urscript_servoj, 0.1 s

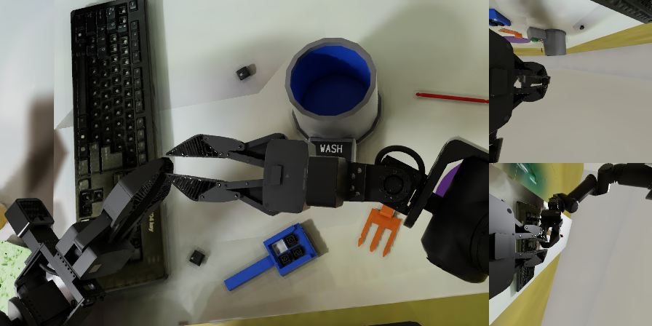R joints -24 -44 69 -75 -25 -50 23, 353 -8 185, 25 97 -1, 93 -23 28, 19. L joints 7 24 -25 -81 89 27 -53, 354 12 181, 55 -76 33, -22 25 94, 15. Camera 117 -222 849, 31 18 -93, -9 -97 -22
servoj([-0.4102, -0.7597, 1.2064, -1.3050, -0.4283, -0.8684, 0.4100]) # right
rq_move(202) # right
servoj([0.1183, 0.4105, -0.4377, -1.4093, 1.5578, 0.4696, -0.9322]) # left
rq_move(213) # left

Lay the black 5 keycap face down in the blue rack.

servoj([-0.4056, -0.7524, 1.2057, -1.2965, -0.4226, -0.8785, 0.3978]) # right
rq_move(217) # right
rq_move(226) # left
